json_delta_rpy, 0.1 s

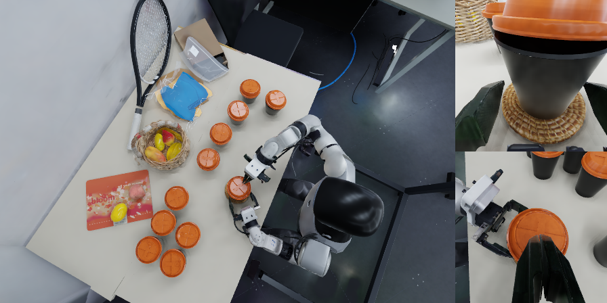R 260 1 148, 24 77 -59, 95 -31 -2, 0. L 257 44 47, 71 -69 -16, -70 -71 0, 78. Camera 277 126 955, 11 -24 -96, -91 -41 0

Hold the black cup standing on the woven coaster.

{"right": {"position": {"x": 0.8, "y": 3.0, "z": -1.6}}, "left": {"position": {"x": 4.1, "y": -3.9, "z": 0.0}, "grip": 0.96}}
